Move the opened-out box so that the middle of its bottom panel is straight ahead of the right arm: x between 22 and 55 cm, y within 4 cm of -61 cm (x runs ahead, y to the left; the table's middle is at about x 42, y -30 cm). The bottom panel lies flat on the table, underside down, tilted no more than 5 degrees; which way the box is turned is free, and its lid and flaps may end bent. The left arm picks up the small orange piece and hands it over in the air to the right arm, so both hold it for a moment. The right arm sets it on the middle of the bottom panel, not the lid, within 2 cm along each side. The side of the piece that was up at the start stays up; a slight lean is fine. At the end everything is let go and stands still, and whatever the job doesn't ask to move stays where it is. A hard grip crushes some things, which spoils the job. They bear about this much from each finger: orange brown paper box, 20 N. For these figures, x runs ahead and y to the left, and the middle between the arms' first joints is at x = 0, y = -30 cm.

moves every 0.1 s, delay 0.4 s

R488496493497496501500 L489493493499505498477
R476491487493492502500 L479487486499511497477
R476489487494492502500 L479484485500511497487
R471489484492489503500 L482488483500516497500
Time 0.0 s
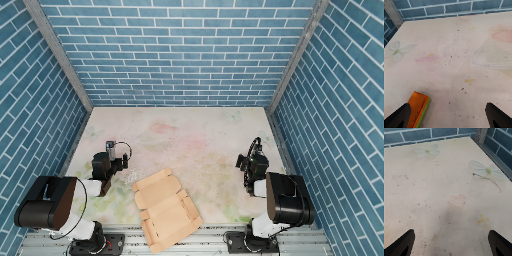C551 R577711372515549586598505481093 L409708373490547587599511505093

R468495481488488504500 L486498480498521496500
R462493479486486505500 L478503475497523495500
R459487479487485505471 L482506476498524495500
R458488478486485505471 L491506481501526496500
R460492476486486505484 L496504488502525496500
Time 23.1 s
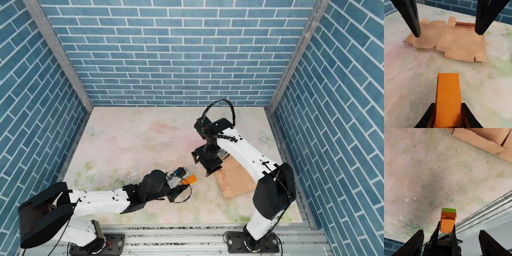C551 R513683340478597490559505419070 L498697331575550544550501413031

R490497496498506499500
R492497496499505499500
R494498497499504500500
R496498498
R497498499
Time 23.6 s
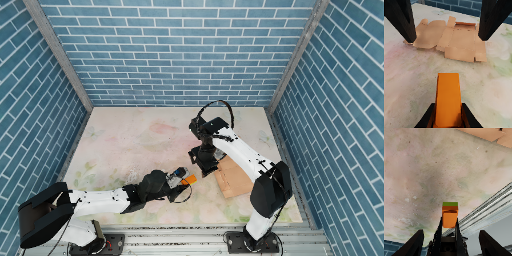C551 R510682339479597488553501415070 L498697331575550544550501413031

R497498499
R497498500
R497498500
R497498500
R498499500
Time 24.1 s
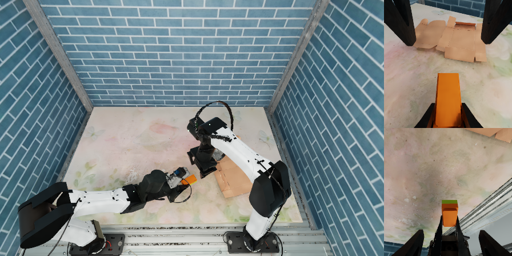C551 R509682338479597487551499414070 L498697331575550544550501413031

hold
hold
hold
R496507499
R494515497
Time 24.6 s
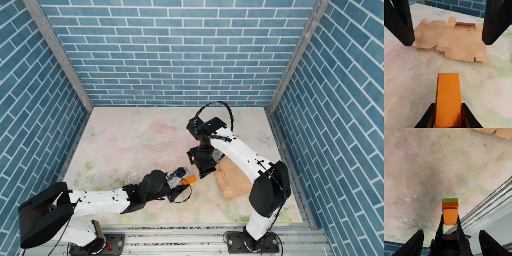C551 R508682338479597487549499413070 L498697331575550544550501413031

R492524495
R493529494
R494526497
R494522499
R495518500
R496516500
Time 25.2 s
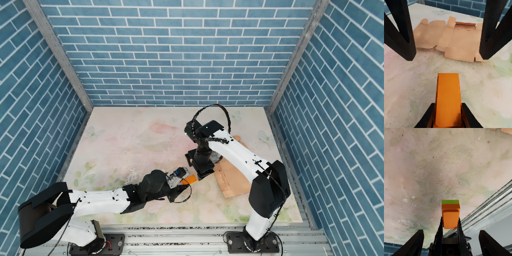C551 R506686336479597487550499413070 L498697331575550544550501413031

R498514499
R499515499
R500515497
R500515497
R500514497
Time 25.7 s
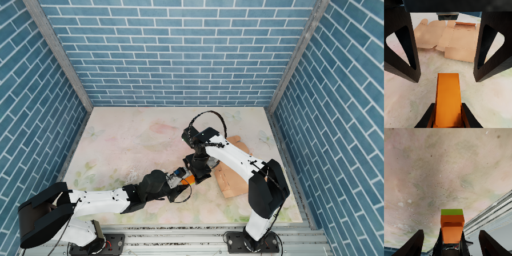C551 R504692336478597488550500413070 L498697331575550544550501413031

R501511498500501499473
R502509498500501498473
R503508498499500498485
R504507498
R504507498
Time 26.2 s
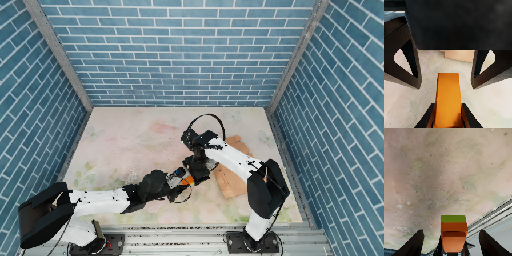C551 R503695335478597488549501413064 L498697331575550544550501413031

R504507498
R503505499500500499460
R502503500500500499460
R501501501500500499470
R501501501500500500470
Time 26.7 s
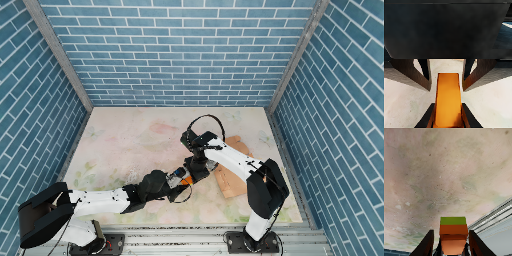C551 R503696335478597488549500413044 L498697331575550544550501413031

R501500501500500500470
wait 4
L500500500500500500529
L500500500500500500529
L500500500500500500526
hold
hold
hold
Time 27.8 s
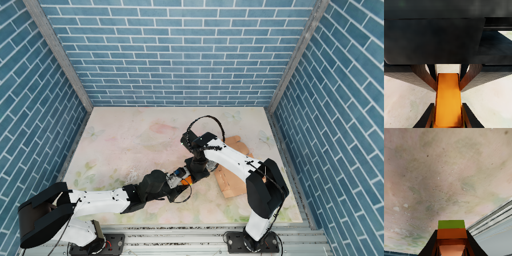C551 R503697335478597487549500413031 L498697331575550544550501413033

hold
R510499505 L487498492
R520500510 L474495485
R519500509 L474498485
R526499508500501500490 L467508485497500504500
R531498506 L462517485496500507500
R539498507501501500490 L452521481495501508500
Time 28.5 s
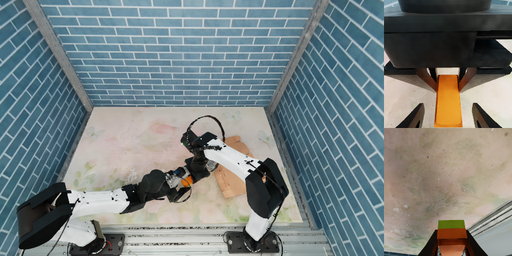C551 R504697336478597487549500413031 L497694331576547544550501413059

R532495506 L462518482495502507500
R531493505502501501490 L463519484495503508500
R532494505 L461524484494503509500
R539496506501501501490 L453526483494503509500
R532496504 L463525483494504509500
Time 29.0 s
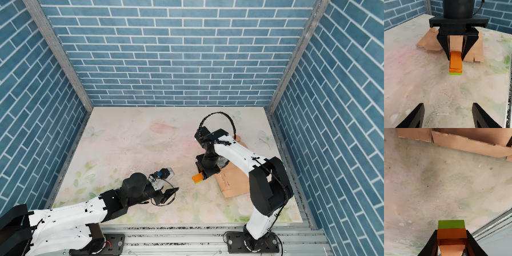C551 R516700341479597487545498411031 L484688327577542548553501415059

R532495503501500501490 L470526482493506509500
R534495504501500501490 L474529481492506509500
R540496505501501501490 L470529482492506509500
R530496503 L479528483492506508500
R529497502501500501490 L490526484492506507500
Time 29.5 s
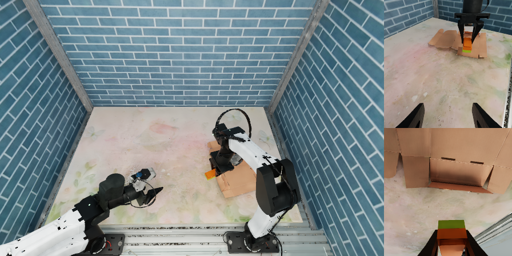C551 R530700345479597489541498409031 L469684326576539551555502416059

R531498503501500501490 L499526484492507506500
R540500505500501501490 L500525487492506506500
R530500503 L500523489493505505500
R526504503499499500490 L500521490494504505500
R524506504 L500518492495503504500
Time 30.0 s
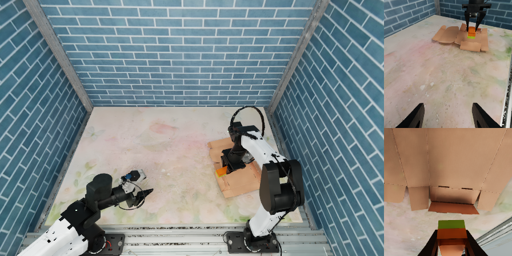C551 R543700348477597490537500407031 L461685324576541551555503416059

R526507506500499500490 L500512495496501503500
R526506507 L500506498
R520504508502500500490 L501502499
R515503509
R512503509
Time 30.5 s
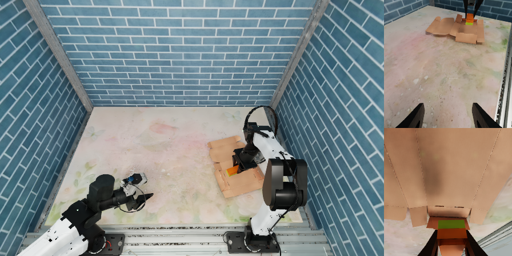C551 R556703349477597490534499406031 L461690322576547546551501414059

R510503508
R509502508 L499499502
R509502508 L499499502
R510502508 L499499502
R510501508
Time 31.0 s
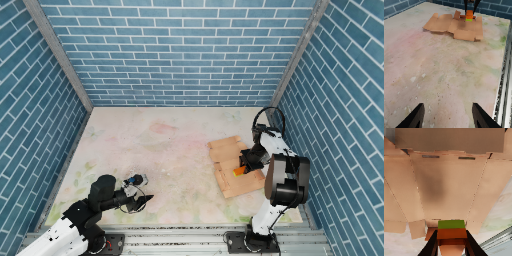C551 R563706350477597490533498406031 L461691321576549544550500413059

R507499507
R504497507
R502496507
R502496506
R502497506
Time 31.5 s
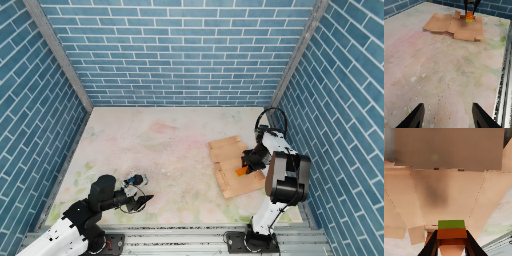C551 R566708351476597490533498406031 L461691321576549544550500413059

R502497506
R502497505
R501498503
hold
hold
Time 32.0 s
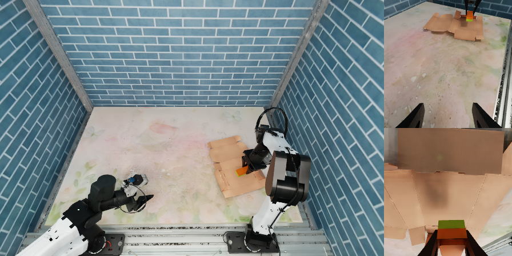C551 R567708352477597491534499406031 L461691321575549544550500414059

hold
R499503500
R499506500
R499509500
R498511499
R498510497
R497512495
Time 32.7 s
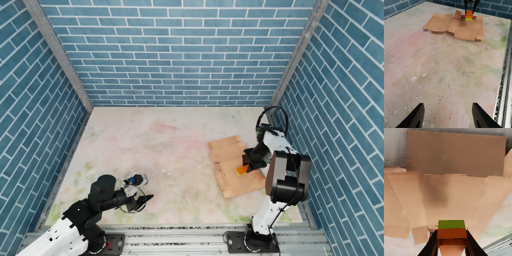C551 R567707353477597492534500406031 L461691321575549544550500414059

R497512495
R496514495
R496514495
R496514495
R497514495
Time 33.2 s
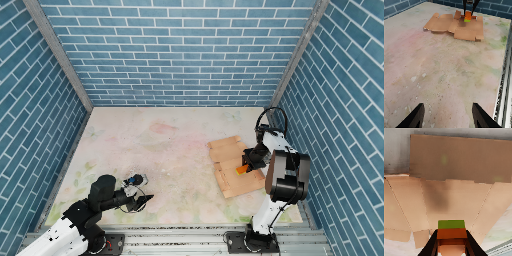C551 R567709354477597493534501406031 L461691321575549544550500414059

R496513495
R497514495
R497514495
R496514495
R496514495
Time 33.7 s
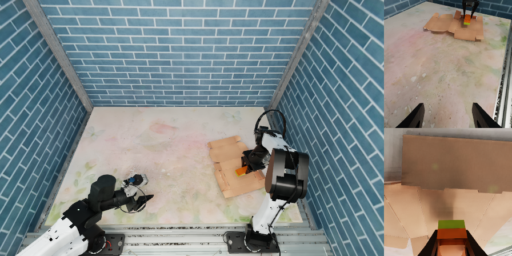C551 R567713354477597493534501406031 L461691321575549544550500414059

R496512495
R496511495
R496511494
R496511494
R496512494
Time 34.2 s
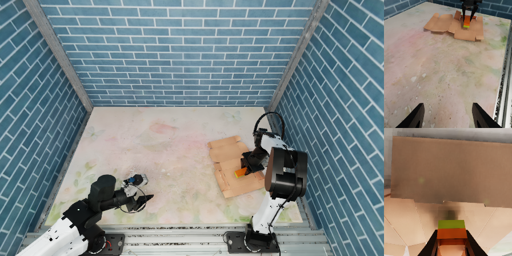C551 R567716354477597493534501406031 L461691321575549544550500414059

R496511494
R496511494
R496509494
R496508494
R500500500500500500490
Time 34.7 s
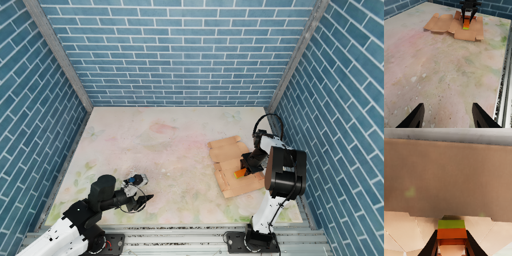C551 R567719354477597493534501406031 L461691321575548544550500414059

hold
hold
hold
R499500500500500500530
R499500500500500500530
R499500500500500500526
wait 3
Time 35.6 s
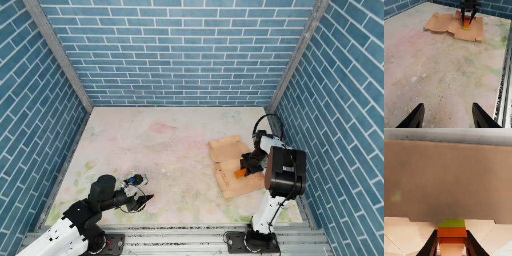C551 R567719354477597493534501406046 L461691321575548544550500414059

hold
R501490500
R502480501
R498460499
R493444496
R488443490
R485450486
R487470484497500501500
